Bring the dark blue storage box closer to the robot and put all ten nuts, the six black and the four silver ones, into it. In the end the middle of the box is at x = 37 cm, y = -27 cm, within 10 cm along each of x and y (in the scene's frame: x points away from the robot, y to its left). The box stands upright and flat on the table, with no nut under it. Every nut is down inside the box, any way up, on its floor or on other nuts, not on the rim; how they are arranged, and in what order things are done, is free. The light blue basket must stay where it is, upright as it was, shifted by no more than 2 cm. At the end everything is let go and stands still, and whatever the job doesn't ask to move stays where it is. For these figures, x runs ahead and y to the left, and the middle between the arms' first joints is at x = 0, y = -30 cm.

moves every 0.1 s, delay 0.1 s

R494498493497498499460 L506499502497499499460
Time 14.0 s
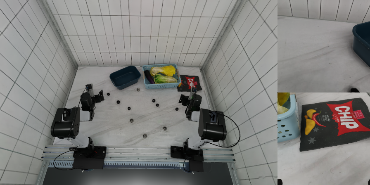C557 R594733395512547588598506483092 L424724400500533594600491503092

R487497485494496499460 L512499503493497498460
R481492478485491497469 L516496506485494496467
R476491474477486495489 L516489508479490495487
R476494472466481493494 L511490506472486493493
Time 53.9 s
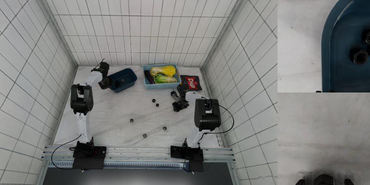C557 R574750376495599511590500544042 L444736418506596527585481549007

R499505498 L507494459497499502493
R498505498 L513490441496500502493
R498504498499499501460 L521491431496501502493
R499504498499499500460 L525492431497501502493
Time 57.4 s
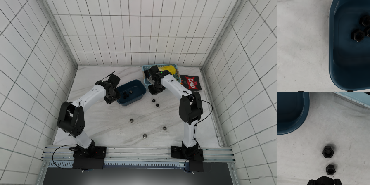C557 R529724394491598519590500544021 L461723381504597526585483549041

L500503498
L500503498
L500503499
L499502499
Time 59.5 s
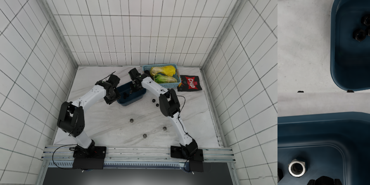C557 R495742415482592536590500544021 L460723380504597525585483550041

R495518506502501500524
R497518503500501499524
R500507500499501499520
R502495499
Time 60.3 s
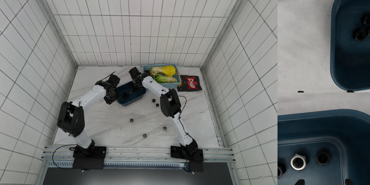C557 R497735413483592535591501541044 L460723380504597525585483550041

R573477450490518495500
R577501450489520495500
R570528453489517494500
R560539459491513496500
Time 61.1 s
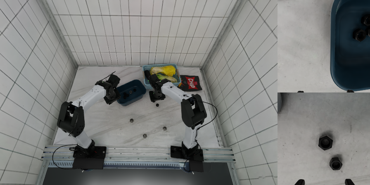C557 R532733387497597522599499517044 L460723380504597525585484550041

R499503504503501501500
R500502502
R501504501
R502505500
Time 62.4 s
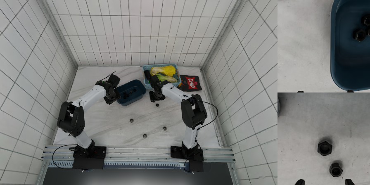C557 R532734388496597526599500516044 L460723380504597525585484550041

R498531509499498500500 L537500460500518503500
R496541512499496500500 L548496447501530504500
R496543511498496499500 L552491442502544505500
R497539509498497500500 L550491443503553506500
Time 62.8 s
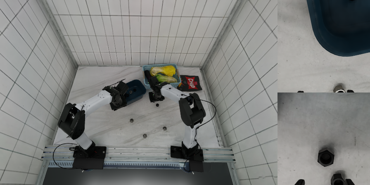C557 R532741390496596527599500516044 L474726366507598520595487529041

R496528508499497500500 L545495446502559508500
R496522507 L543499446501562509500
R497520505 L545502445500564509500
R498520502498498500500 L549505443499565509500
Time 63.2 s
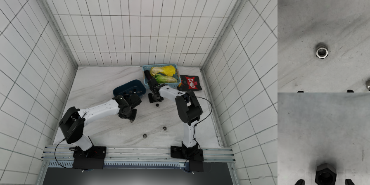C557 R531747393496596527599499517044 L490726347511598516595494470041

R499518500497498500500 L552510445499556507500
R500515498497498500500 L552512447500546505500
R500514498497498500500 L538511462501529502500
R499514497496498499500 L528508476501516500500
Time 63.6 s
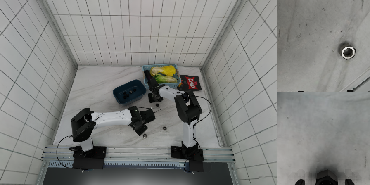C557 R531748394495596528599500517044 L506732327508599508564501423041

R499513497496498499500 L517501492501506498500
R499511497497498500500 L513495501501502496500
R499505499498499500460 L511493503501501496500
R499504499498499500460 L509492503501501496500
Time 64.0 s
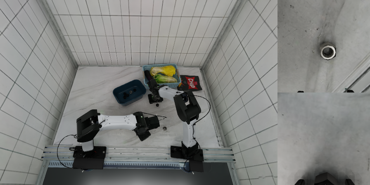C557 R531750394496596527598499518033 L509735323507600507557502418041

R500505498498500499477 L509492502501501497500
R501505498498500499477 L509493502501501497500
R501505497498500499477 L507494501
R501493497 L503497501
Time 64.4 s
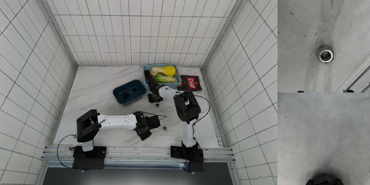C557 R531750394495596527598500519023 L511733323509599507557501418041

R500481498
R496459500499498499490
R491438503501496500490
R489437506503496501490
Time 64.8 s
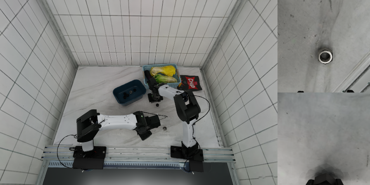C557 R531747394496597523598499520023 L511733323510599507556501417041

R491445503503496501490
R495462496502497501490
R496471494502497501490
R496475496503498501490
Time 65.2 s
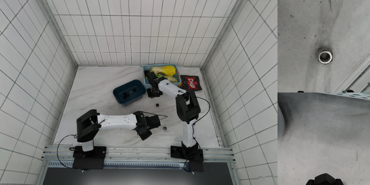C557 R529737396496597523598499522023 L511733323510599507556501417041

R495475499504499502490
R494474501505499503490
R494474503506499503490
R495476503505499503490
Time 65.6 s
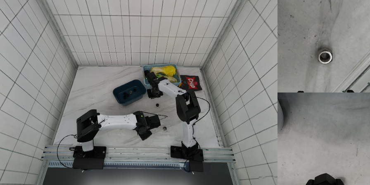C557 R529736395497598522597498523023 L511733323510599507556501417041

R496482503504500502490
R498492502
hold
R501504498
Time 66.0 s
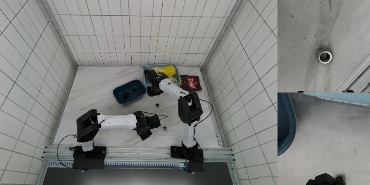C557 R528730396494596527597500523023 L511733323510599507556501417041

R501504499
R501504499
R500504500
R500504500
R500503500
R500503500
R500503500
R500503500
R491494503500499500490 L501510500
R483485507 L502520501
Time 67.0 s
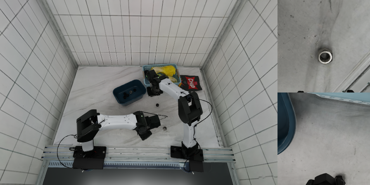C557 R528730396494596526597500524023 L511733323510599507556501417041

R457482518501495501490 L503533501500499500500
R439484525501492500490 L500545500
R430509526500489499490 L499545500499499503500
R433533522499488498490 L500537501
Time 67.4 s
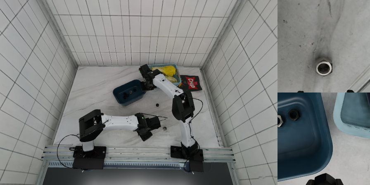C557 R512723404489595531595502530023 L512740324510599508556500417041

R454558513497489496490 L502526501
R468568511497491496490 L500522500
R484555508499493497490 L498519500
R489536510502496501490 L495519499
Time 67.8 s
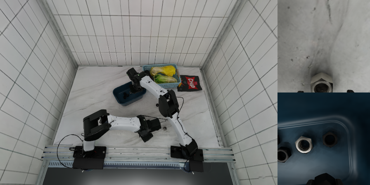C557 R496741408490596525592500540023 L514746324511599508556500417041

R492513510504497503490 L494516498
R494504508504498502490 L492514498
R497500506503498501518 L492512498499499503500
R498500504502498501518 L491512498499499503500
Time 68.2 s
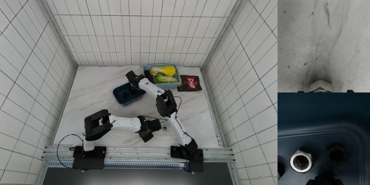C557 R494747410488596526591500541023 L515748324512599508556500417041

R501486502501498500516 L490512497499499503500
R503473500 L490512497499499503500
R521452490499493498500 L492509498499499503460
R538438479497489497500 L497505499500499502460
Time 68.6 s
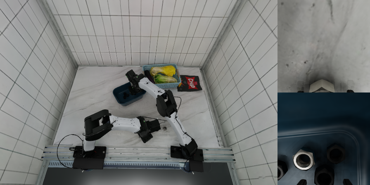C557 R494744410488596527591500542040 L513750324511599508557500418031

R561439465494483495500 L499502500500499501478
R575443459493479495500 L499502500500499501477
R584466456493477494500 L498490501500500501477
R583488453492476494500 L498478502
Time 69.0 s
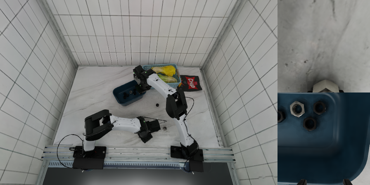C557 R510727399489597520584499554040 L513750324510599508557500418022

R574512454492477495500 L497457509
R564523460494480497500 L497437517
R542523475498485500500 L497436520502501497490
R524519488502489502500 L495443517502502496490
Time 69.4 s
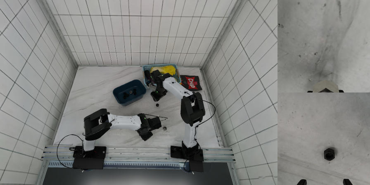C557 R536730384494600506574501567040 L513743327508599507559501419022

R507508500504492503500 L492464507501503498490
R500501503504494503500 L493478502500503500490
R499495504504496503500 L496483501
R500495501503498503500 L500483501501502498490
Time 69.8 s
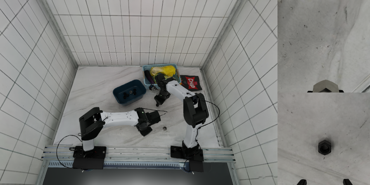C557 R540735382493600506570500572040 L511735329508599508558501419023

R501495499502499502500 L502483502501502497490
R501495498 L504483503501502496490
R501496498 L504484503501502496490
R501498498 L503487502501501497490
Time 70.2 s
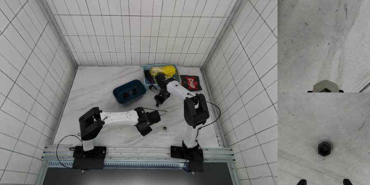C557 R540734382492599508569500573040 L511734329508599508558502418023

L501493500
hold
hold
hold
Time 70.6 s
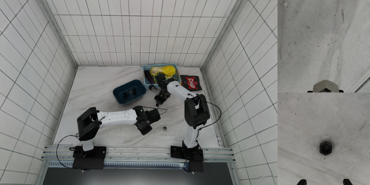C557 R540734382491599508568500573040 L511731330511599508557501418023

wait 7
L495494510
L490487521
L479474544500503499490
L473463563501505498490
R499510502 L468459573502510497490
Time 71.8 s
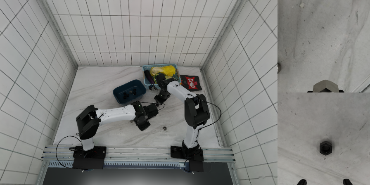C557 R540734382491599508568500573040 L508728338510599507558500419023

R497520503 L465461574502514497490
R496532504500501500500 L463472571501518498490
R495540506499502500500 L463484571500521499490
R495541507 L465506571499522501490
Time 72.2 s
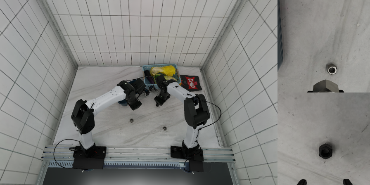C557 R540737382491599509568500573040 L496714366516598512554502416023

R496538508 L466523569497523501490
R496529507 L472545560497522500490
R496523506 L477559553498521498490
R497520504 L487571537499517497490
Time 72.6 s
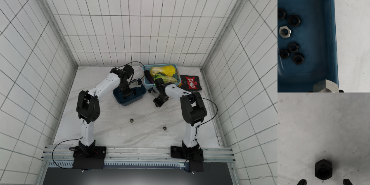C557 R539746384491599509569500572040 L483720390516598509542501409023

R498520501 L497576528501514496490
R499518500 L503563515501510496490
R499515499 L506548511502507496490
R499513498 L508527509503505496490
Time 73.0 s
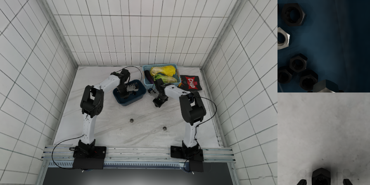C557 R539748385490599510569499572040 L479741396517598504531499405023

R499513498 L507514508502503497490
R500513498497501499500 L505510504500502498521
R500513497497501499500 L503509501499501498521
R500511497498501499460 L503495499498501498518
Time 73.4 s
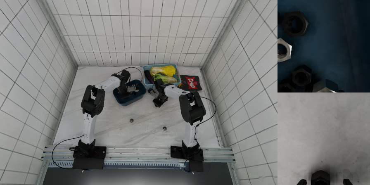C557 R538749385490599510569500572040 L480743398519598508529502404033

R499506498499500499460 L503480498
R499503498499500500481 L504452488498500500500
R499503497498500500481 L506428478498499501500
R498491497499500500481 L507428451498498502500
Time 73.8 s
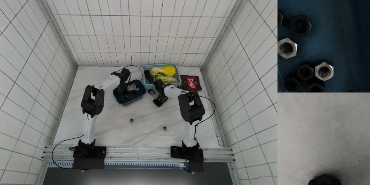C557 R539750385491599510570499571020 L481737398519598507529501404042

R496479498 L510436428497497503500
R482455504501500502490 L509473409495495505500
R469432510504500504490 L508506404494493507500
R448426519509502508490 L505535415494492507500
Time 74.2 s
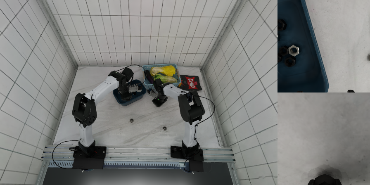C557 R536746384491599507570501571020 L485718376518598507527502404042

R437432520511503510490 L507545431497491505500
R434451517510504510490 L509536460502492501500
R435468517509505510490 L509526480504492499500
R453485515506506508490 L509511499505493497500
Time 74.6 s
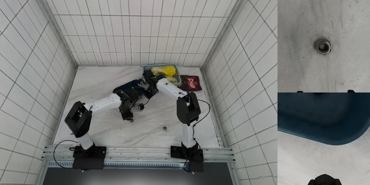C557 R515728391481596519569499572020 L485731350509600500529497404042

R467490514506506506490 L507504505505494497500
R484487514506505505490 L504500505503496497500
R491483515507504504490 L502500503502497498500
R494482515507503504490
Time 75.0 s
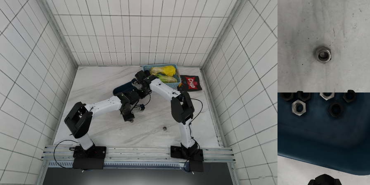C557 R505729392479596520572502569020 L487733351511599504533500406042

R495482514507502503490
R495483513507501503490
R496483513507501503490
R497485511506501502490
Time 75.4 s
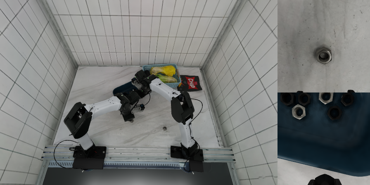C557 R505728393478595522573502569020 L487733351512599504534500406042

R498489508504501501490
R500491505
R501495502
R502499499
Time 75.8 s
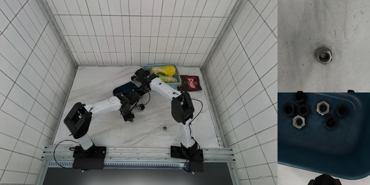C557 R503725395476594526573500568020 L487733351512599505535500406042

R501499499
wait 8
L495495497502499496500
L491491495504498491500
L490493493508496483500
